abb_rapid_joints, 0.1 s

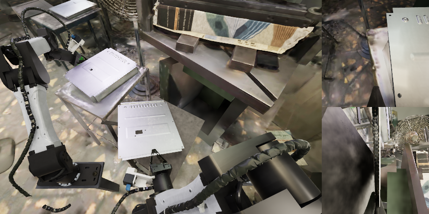R joints 109 122 58 -43 77 26, 63 16 48, 94 25 -21, 24 -10 96, 2. L joints 21 151 129 -39 41 49, 599 416 41, 57 -48 -66, -64 -77 1, 0. Camera -84 -2 561, 56 -1 -83, -1 -100 1
T_ROB_R: MoveAbsJ [108.8,122.2,57.9,-42.7,76.8,26.3], vmax, fine, tool0;
T_ROB_R: g_MoveTo 1.8;
T_ROB_L: MoveAbsJ [20.6,151.3,129.0,-38.9,40.7,49.0], vmax, fine, tool0;
T_ROB_L: g_MoveTo 0.0;

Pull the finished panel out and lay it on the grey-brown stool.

T_ROB_R: MoveAbsJ [114.1,140.4,68.5,-76.9,71.5,61.4], vmax, fine, tool0;
T_ROB_R: g_MoveTo 0.0;
T_ROB_L: MoveAbsJ [20.6,151.1,128.9,-37.4,43.5,48.2], vmax, fine, tool0;
T_ROB_L: g_MoveTo 0.2;
